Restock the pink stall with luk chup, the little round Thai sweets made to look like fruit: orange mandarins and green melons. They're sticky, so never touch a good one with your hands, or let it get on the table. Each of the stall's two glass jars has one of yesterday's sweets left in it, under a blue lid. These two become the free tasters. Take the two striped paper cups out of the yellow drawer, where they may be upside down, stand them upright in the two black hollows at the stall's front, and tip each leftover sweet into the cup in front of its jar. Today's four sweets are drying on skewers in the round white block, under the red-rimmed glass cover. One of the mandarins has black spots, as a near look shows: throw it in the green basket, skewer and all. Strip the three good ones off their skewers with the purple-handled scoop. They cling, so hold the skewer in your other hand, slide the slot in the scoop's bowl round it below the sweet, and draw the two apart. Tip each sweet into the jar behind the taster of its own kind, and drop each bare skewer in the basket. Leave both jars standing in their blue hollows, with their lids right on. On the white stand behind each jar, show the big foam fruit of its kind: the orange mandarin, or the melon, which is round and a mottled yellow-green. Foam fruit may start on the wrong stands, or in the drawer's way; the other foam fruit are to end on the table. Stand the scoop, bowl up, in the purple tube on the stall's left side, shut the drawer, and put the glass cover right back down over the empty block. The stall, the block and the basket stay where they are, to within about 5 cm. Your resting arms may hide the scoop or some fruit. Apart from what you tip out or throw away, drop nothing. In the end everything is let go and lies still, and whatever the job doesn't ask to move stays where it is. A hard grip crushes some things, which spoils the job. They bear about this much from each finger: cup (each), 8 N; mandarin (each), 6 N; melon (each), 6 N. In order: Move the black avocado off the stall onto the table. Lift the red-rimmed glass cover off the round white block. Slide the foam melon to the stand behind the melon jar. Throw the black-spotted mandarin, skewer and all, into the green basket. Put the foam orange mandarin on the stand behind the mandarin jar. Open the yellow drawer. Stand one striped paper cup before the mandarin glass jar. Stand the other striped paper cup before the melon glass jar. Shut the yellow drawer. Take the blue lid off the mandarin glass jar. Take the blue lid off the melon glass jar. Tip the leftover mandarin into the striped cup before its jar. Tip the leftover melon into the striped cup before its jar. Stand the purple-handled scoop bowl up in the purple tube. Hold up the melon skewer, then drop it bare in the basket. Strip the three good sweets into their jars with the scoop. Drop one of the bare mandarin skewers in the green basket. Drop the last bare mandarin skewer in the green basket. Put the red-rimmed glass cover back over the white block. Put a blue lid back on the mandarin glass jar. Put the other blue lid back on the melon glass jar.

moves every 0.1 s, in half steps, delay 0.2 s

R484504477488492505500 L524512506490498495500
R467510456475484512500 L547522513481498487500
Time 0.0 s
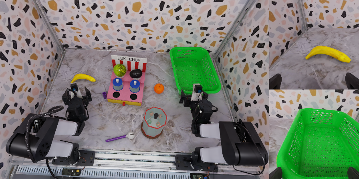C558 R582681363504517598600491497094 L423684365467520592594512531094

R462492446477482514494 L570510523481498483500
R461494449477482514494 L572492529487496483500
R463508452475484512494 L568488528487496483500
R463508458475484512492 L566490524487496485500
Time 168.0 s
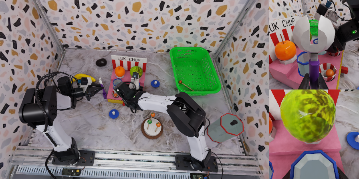C558 R505692376516551584598502480055 L460681366595506531531508405012

R500502500498500500512 L512500497480498499500
L512492499478496499500
R501494482496502498500 L506484502484498499500
R502488466 L498478504490498499500
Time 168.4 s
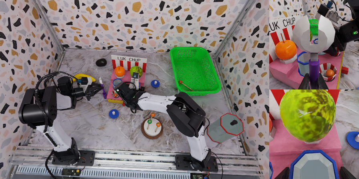C558 R505692376516551584598502480072 L460680366595506532532507405012

R501468448496502496500 L498480504494500498500
R500444438 L500476504
R484422441506504502500 L504470504
R468408448511506507500 L504470502506504500500
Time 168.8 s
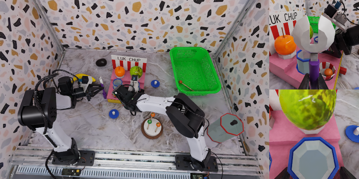C558 R504694371517555582598498480072 L460682366594510534534498406012

R470422468513506507500 L504468502508504499500
R475440460512502505496 L504466502508504499500
R483458449514500501500 L504468502510504499500
R491468430518496503490 L502474502510504499500
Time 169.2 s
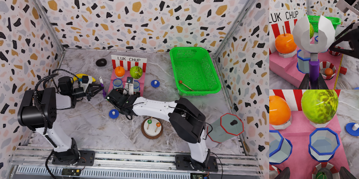C558 R497686364516553583598501481072 L460682367593511535535496406012

R498474416520492507492 L502486500506504498500
R509474425521494509500 L502492498
R512470435523496511492 L500494500
R512470435523496511494 L500498500
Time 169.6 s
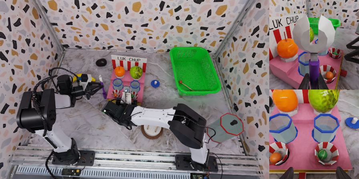C558 R495687351512549586599499486061 L460678367594509534534498406012

R517480427520496507500
R515476447518498507500
R513476447519498511494
R514478441519496513494 L500504500
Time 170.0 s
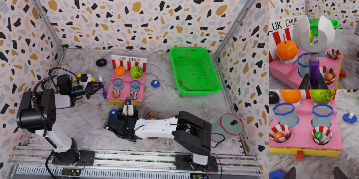C558 R496689339507544590600499492055 L460678367594508533533500406012

R515480429521494513494 L500504500
R515484419521492511489 L500506500
R519484423521492511491 L500504500
R527486424520492507500 L500506500
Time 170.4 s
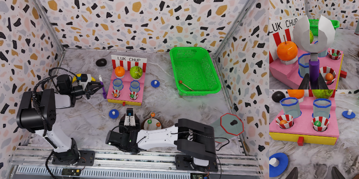C558 R497691329503539592600501497048 L460677367594508533533501406012

R543486429520488503492 L500506500
R554488432522486501494 L500506500
R558486444520486499495 L500504500
R564482462518488505493
